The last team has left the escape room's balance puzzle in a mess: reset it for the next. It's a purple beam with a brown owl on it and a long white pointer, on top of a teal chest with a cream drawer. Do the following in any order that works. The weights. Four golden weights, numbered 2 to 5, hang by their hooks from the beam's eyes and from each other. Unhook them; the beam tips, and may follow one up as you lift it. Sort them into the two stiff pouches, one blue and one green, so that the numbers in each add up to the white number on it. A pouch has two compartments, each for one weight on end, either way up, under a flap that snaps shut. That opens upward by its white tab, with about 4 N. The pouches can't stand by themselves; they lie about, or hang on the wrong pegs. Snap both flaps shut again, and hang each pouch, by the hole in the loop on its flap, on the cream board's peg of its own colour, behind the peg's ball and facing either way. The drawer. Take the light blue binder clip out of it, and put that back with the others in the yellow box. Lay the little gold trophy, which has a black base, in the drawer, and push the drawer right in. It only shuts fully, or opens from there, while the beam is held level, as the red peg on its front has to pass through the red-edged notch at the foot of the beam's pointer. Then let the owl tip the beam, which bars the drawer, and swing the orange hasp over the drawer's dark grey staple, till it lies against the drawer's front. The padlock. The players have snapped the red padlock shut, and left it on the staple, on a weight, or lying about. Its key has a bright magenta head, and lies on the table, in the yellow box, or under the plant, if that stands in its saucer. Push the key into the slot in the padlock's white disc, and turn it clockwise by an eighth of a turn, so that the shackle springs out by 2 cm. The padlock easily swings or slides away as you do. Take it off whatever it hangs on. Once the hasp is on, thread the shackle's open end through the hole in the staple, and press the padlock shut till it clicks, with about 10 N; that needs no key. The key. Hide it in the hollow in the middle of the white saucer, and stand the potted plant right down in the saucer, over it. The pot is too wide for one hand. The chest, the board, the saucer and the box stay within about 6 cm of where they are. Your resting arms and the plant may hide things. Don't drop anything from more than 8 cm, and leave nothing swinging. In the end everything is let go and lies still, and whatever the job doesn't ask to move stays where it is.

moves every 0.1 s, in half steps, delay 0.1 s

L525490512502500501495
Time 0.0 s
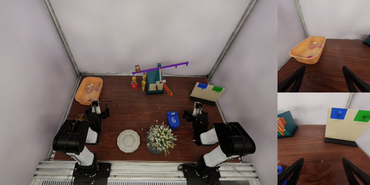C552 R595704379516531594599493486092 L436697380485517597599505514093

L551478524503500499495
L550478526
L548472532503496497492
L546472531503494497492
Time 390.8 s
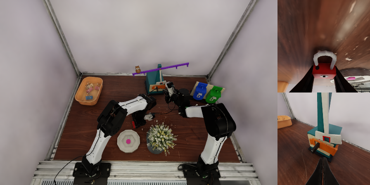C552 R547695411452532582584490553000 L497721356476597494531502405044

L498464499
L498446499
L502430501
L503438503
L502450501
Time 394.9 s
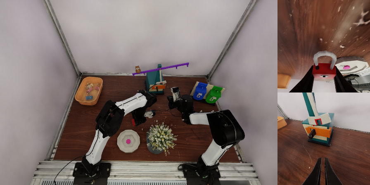C552 R556701398465543583593508535010 L497712356476597493532501405044

R549518459479532515500
R552520456476534516500
R543520461480528513500
R547520458477530515508 L510486517512508498490
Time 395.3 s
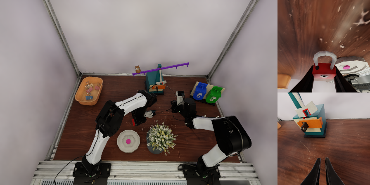C552 R563704391474551582596517520011 L497712356476597493532501405044

R549524453474534517508 L520472532520514497490
R550528440468538520509 L532458549532522495490
R544526438466540521505 L543442565543528494490
R532524442461538523507 L548432575550530492490
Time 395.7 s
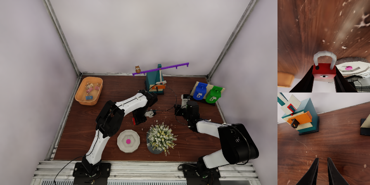C552 R568706384480557580596526505021 L498712358476597500527506404044

R524526441458538524505 L547426581553528491490
R513524441455536525507 L541426587557526492490
R506512447457536526505 L538428593561524494490
R498502452459536527507 L531436594562520495490
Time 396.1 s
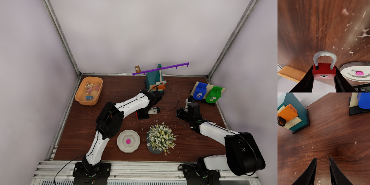C552 R572709374486572568590537479030 L504706368480595524513527405044

R494500450459534527505 L528444593564518497490
R494502446457534526506 L519452592565514500490
R494504444457534526500 L520454596567512499490
R491502442457532526507 L521450599570510498490
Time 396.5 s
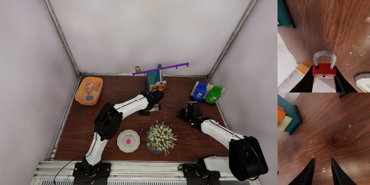C552 R571709368487582556579542456038 L505706378480587546503548412044

R487500441457530528505 L525444600571508496490
R485498440458530529507 L537438603573504495490
R485496440458530529505 L545434604575500495490
R483494439458530531507 L560440599575494495490
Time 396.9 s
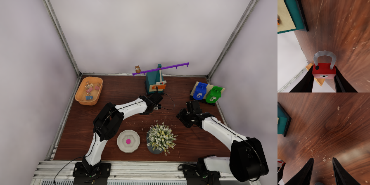C552 R570709361485589543568541439045 L506706387481574564498565424044

R481492439458530531505 L570458590571488500490
R477488439457528532506 L582480576564480502490
R476484437457528532500 L590476570562476501490
R479484451469520524500 L568458555553478495490
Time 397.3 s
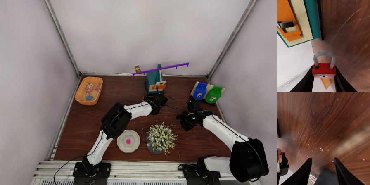C552 R567708353477593528552536423053 L516707398477555580496582442044

R472480446468518526505 L560450550555474492490
R467474442467520530505 L556452548554470494490
R459468434463522535507 L544458541546474493490
R456464431460524536505 L522470520533480494490
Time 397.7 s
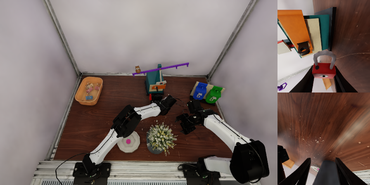C552 R563707346468593517539530413059 L528707405471539587499591459044

R453462428457524537507 L497470503520486497490
R453462428457524539505 L497462507520488493490
R464468445467516530500 L501464509518490492490
R467472448470514527505 L503464510519490490490
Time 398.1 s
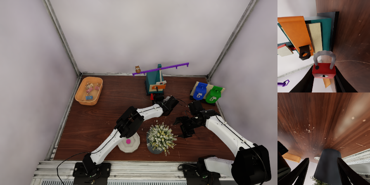C552 R558702337454589507524520405066 L529707406467535588499593463044

R468474451471514525505 L503468508516492491490
R471476450471514523500 L504480506511496494490
R475482455475510520500 L504494501506498496490
R477488454476506516500
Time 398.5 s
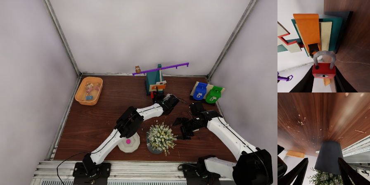C552 R554698334445583503515513402071 L529703407465530589503595470044

R481492456477506515500
R482492458477504515500 L503504499
R483490461480504513500 L503504499
R483492461480504513500 L503504499
